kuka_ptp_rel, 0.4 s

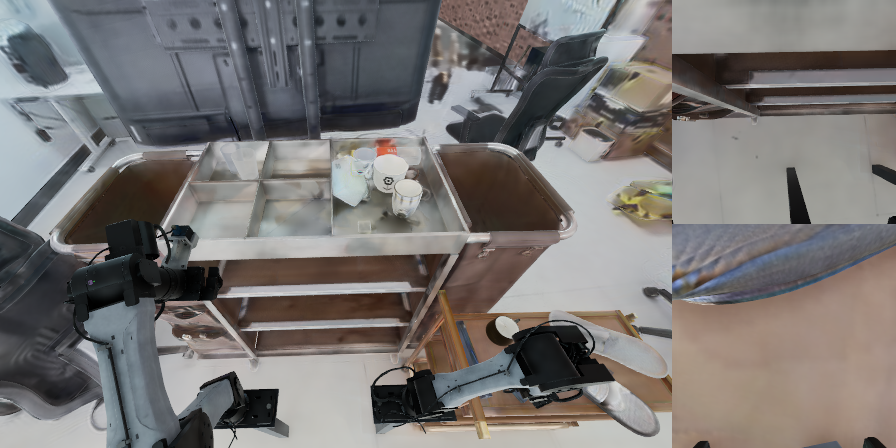R joints -85 123 42 25 -9 -12, 60 -625 27, 20 -54 -82, -94 -33 -1, 69. L joints 21 63 91 -91 10 19, 197 271 425, 48 -1 -88, -2 -100 0, 94. Camera -107 -41 958, 66 0 -75, -2 -100 -2

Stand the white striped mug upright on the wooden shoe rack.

R: PTP_REL {A1 0.59, A2 -20.45, A3 -0.03, A4 -20.23, A5 -0.48, A6 -0.61}
R: GRIP(94.2)
L: GRIP(94.3)
